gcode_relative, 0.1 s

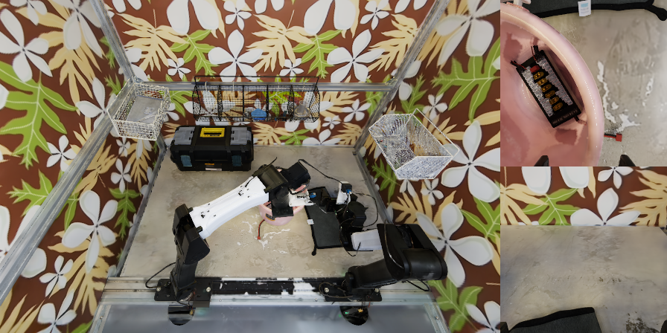R 360 -302 118, 98 -1 -21, -1 -100 1, 93. L 227 -56 221, 18 -25 -95, -98 -4 -17, 45. Camera -116 65 882, 63 0 -78, 0 -100 0

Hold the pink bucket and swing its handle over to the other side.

T2 G91 G1 X0.2 Y0.1 Z-0.3 A0.0 B0.0 C0.0 S44.1
